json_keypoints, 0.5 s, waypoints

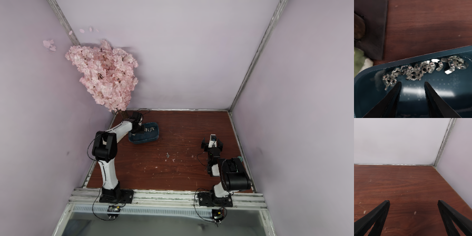R 363 -318 111, 97 -13 -22, -12 -99 7, 93. L 473 256 49, 37 7 -93, 2 -100 -7, 47. Camera -101 -86 930, 63 3 -77, 3 -100 -1
{"right": {"points": [246.8, -301.9, 137.7, 369.4, -262.0, 106.6, 356.0, -373.5, 115.0]}, "left": {"points": [428.7, 247.1, 160.0, 473.6, 222.5, 46.4, 471.9, 289.0, 51.0]}}

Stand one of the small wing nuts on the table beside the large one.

{"right": {"points": [246.9, -301.8, 137.9, 369.5, -262.0, 106.9, 356.1, -373.5, 115.2]}, "left": {"points": [429.5, 249.1, 130.7, 474.8, 224.8, 17.1, 473.0, 292.2, 22.1]}}
